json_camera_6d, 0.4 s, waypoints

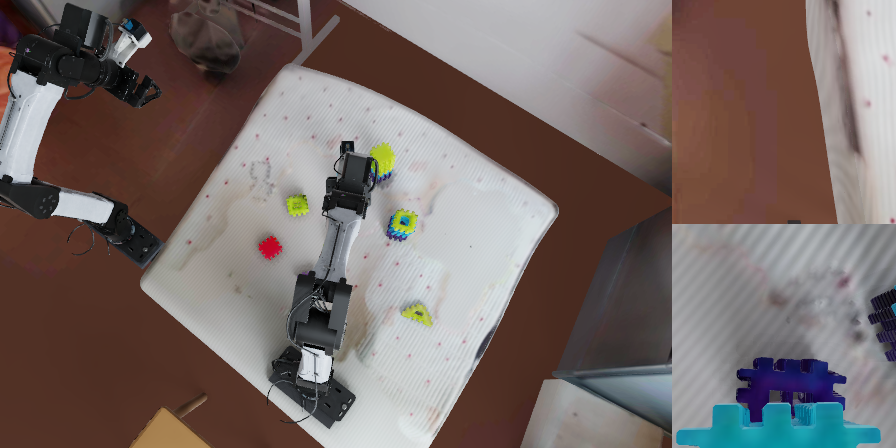R 27 -93 1209, -2 -25 97, 100 -2 1, 50. L -420 -305 1064, 29 -10 95, 80 57 -19, 94. Camera 1234, 0 -31 -95
{"right": {"position": [0.027, -0.093, 1.209], "rotation": [-0.012, -0.968, -0.252, 1.000, -0.016, 0.014], "gripper": 0.050}, "left": {"position": [-0.420, -0.305, 1.064], "rotation": [0.524, -0.815, -0.247, 0.800, 0.570, -0.187], "gripper": 0.094}}

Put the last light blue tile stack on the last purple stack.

{"right": {"position": [0.029, -0.105, 1.218], "rotation": [-0.024, -0.959, -0.283, 1.000, -0.028, 0.011], "gripper": 0.032}, "left": {"position": [-0.419, -0.305, 1.064], "rotation": [0.524, -0.815, -0.248, 0.799, 0.571, -0.187], "gripper": 0.095}}
